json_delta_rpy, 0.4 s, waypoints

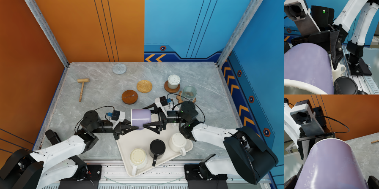R 201 -11 217, -2 100 1, 96 2 -29, 93. L 157 31 216, 0 -100 -1, -100 0 8, 8. Camera -90 1 847, 55 0 -84, 0 -100 0

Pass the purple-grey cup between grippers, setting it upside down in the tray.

{"right": {"position": {"x": -0.8, "y": 1.1, "z": -0.9}, "rotation": {"roll": 0.0, "pitch": -0.2, "yaw": 0.0}, "grip": 0.55}, "left": {"position": {"x": -0.6, "y": -0.2, "z": 0.2}, "rotation": {"roll": 0.0, "pitch": 0.0, "yaw": 0.2}, "grip": 0.00}}
